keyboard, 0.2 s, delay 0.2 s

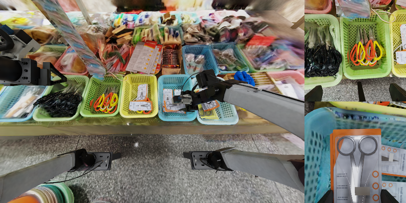R 157 476 228, -51 85 14, -8 -21 97, 63. L -365 247 220, 2 88 47, 100 -2 -1, 92. Camera 575, -1 89 46, 100 1 0

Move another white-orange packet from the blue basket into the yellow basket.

R> a9 r16 k1 e1 l1 x7
